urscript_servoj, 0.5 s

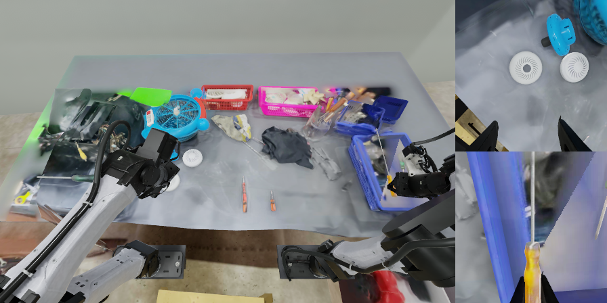R joints -56 94 71 -57 -13 -48, 214 -512 114, 29 -1 -96, -11 -99 -2, 13. L joints -21 67 57 -65 -14 -72, 231 214 160, 34 13 -93, 76 -62 19, 58. Camera -7 10 747, 49 1 -87, 0 -100 -1
servoj([-0.9849, 1.6493, 1.2350, -0.9920, -0.2263, -0.8416]) # right
rq_move(218) # right
servoj([-0.3748, 1.1719, 1.0007, -1.1288, -0.2422, -1.2534]) # left
rq_move(95) # left

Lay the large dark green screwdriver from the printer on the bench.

servoj([-0.9849, 1.6493, 1.2493, -0.9923, -0.2252, -0.8394]) # right
rq_move(255) # right
servoj([0.2975, 1.1731, 1.0908, -1.1248, -0.1841, -1.0594]) # left
rq_move(94) # left
